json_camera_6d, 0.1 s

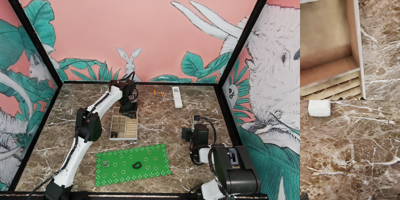R 244 161 938, 10 -30 95, 99 2 -10, 91. L -98 102 992, 29 71 65, 95 -12 -29, 18. Camera 884, 2 -63 -78
{"right": {"position": [0.244, 0.161, 0.938], "rotation": [-0.011, -0.955, -0.298, 0.995, 0.020, -0.100], "gripper": 0.091}, "left": {"position": [-0.098, 0.102, 0.992], "rotation": [0.124, -0.698, 0.705, 0.950, -0.122, -0.288], "gripper": 0.018}}

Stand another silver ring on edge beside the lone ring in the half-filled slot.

{"right": {"position": [0.244, 0.161, 0.938], "rotation": [-0.011, -0.954, -0.298, 0.995, 0.020, -0.100], "gripper": 0.091}, "left": {"position": [-0.099, 0.110, 0.998], "rotation": [0.123, -0.687, 0.717, 0.953, -0.120, -0.279], "gripper": 0.014}}
